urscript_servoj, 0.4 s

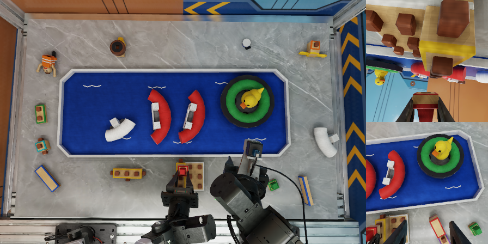R joints 43 74 70 -63 27 45, 259 -165 208, 58 -9 -81, -13 -99 2, 53. L joints -75 97 59 -27 -45 113, 210 -15 97, 76 -10 -65, 1 99 -14, 30. Camera 301 -10 860, 10 -1 -100, 1 -100 1
servoj([0.7585, 1.2905, 1.2161, -1.0972, 0.4726, 0.7852]) # right
rq_move(110) # right
servoj([-1.3121, 1.7007, 1.0305, -0.4759, -0.7805, 1.9649]) # left
rq_move(173) # left

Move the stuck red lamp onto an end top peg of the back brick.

servoj([0.7564, 1.2849, 1.2205, -1.0954, 0.4709, 0.7824]) # right
servoj([-1.3125, 1.7238, 1.0127, -0.4990, -0.7950, 1.9612]) # left
rq_move(255) # left
